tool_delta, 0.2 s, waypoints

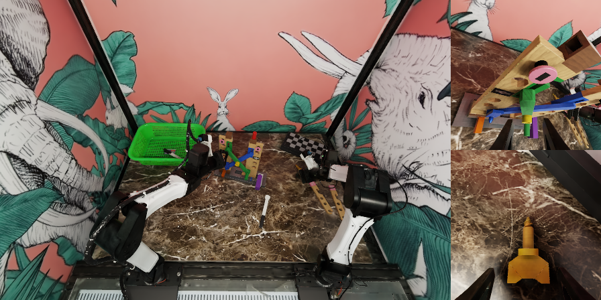R 406 860 565, -22 82 53, 94 2 35, 67. L -4 667 530, 54 39 75, 75 -62 -22, 32. Camera 879, 1 77 64, 100 -1 0

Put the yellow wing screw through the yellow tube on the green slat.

R507503503498502499499 L500500500501501500501
